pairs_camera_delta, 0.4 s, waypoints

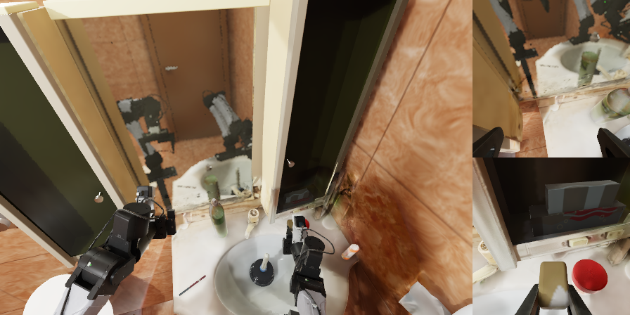R 208 265 802, -2 -39 92, 100 -6 0, 25. L -240 168 652, -3 -21 98, 100 -2 2, 92. Camera 895, -1 -71 -71

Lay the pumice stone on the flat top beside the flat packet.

R: position x=-157 y=+45 z=-11 rotation rx=-5.4 ry=-13.3 rz=-12.9 grip=-7 | L: rotation rx=+0.1 ry=+0.0 rz=+0.0
